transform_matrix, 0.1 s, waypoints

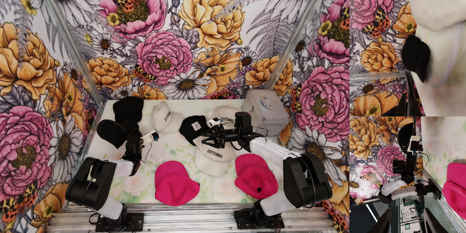R 290 -75 216, -3 99 -11, -15 -11 -98, 47. L 405 264 128, 96 14 -23, -22 -10 -97, 7. Camera -133 58 866, 65 0 -76, -2 -100 -1
right matrix: 0.988 -0.155 -0.025 0.290 0.008 -0.113 0.994 -0.075 -0.157 -0.981 -0.111 0.216; gripper: 0.047
left matrix: 0.164 -0.219 0.962 0.405 -0.984 -0.103 0.145 0.264 0.067 -0.970 -0.232 0.128; gripper: 0.007

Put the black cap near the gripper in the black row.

right matrix: 0.988 -0.156 -0.020 0.290 0.002 -0.115 0.993 -0.075 -0.157 -0.981 -0.113 0.216; gripper: 0.048
left matrix: 0.483 -0.224 0.846 0.430 -0.874 -0.185 0.450 0.309 0.056 -0.957 -0.285 0.117; gripper: 0.001
